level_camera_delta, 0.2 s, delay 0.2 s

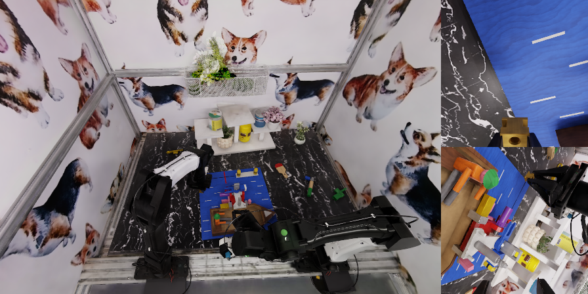R 52 667 262, -40 58 71, -51 -79 35, 33. L -103 782 433, -1 100 -3, 99 0 -17, 20. Camera 863, -1 75 66, 100 2 0

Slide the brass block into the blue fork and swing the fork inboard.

R500500500500500500501 L529473496506546498480
